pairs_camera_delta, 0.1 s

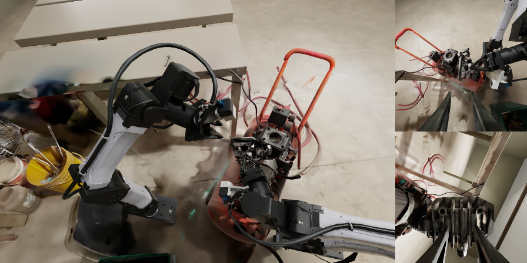R 160 94 642, -13 -71 69, -46 -58 -68, 41. L 58 -4 565, 77 31 55, -6 91 -41, 33. Camera 1343, -9 -49 -87

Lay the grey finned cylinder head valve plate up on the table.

R: position x=+1 y=-4 z=-22 rotation rx=+6.0 ry=+8.1 rz=-11.2 grip=-41 | L: position x=+8 y=+11 z=-4 rotation rx=+0.4 ry=+2.6 rz=+2.4 grip=+1
